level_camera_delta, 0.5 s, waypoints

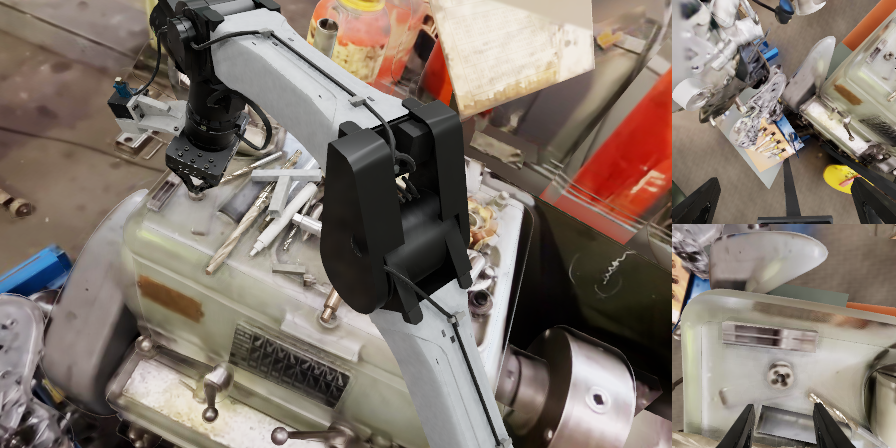R -91 495 417, -16 98 11, 25 -6 97, 44. L -328 254 110, -11 89 45, 96 -2 29, 95. Camera 558, 14 80 58, 98 -18 0

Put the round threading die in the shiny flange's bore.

R499518494499500500499
